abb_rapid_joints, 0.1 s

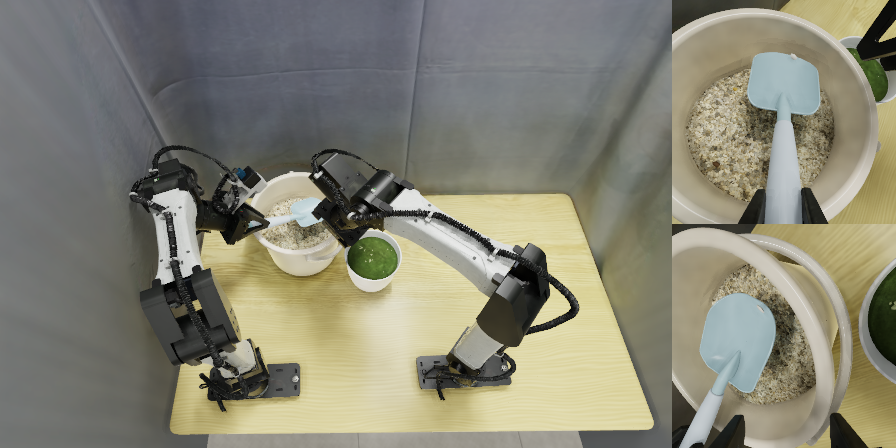R joints 46 92 88 -59 3 90, 274 46 219, 35 30 -89, -61 -65 -45, 51. L joints 19 88 76 -77 49 73, 292 195 218, 26 -71 -66, -85 -49 20, 21. Camera -151 44 941, 51 -1 -86, -5 -100 -1
T_ROB_R: MoveAbsJ [46.4,92.4,88.3,-59.1,2.9,90.0], vmax, fine, tool0;
T_ROB_R: g_MoveTo 50.7;
T_ROB_L: MoveAbsJ [18.9,87.6,76.3,-77.4,49.1,72.8], vmax, fine, tool0;
T_ROB_L: g_MoveTo 21.1;

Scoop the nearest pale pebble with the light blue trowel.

T_ROB_R: MoveAbsJ [43.1,87.1,91.1,-69.6,0.1,90.3], vmax, fine, tool0;
T_ROB_R: g_MoveTo 51.4;
T_ROB_L: MoveAbsJ [19.6,86.3,77.4,-80.2,52.7,73.9], vmax, fine, tool0;
T_ROB_L: g_MoveTo 0.0;
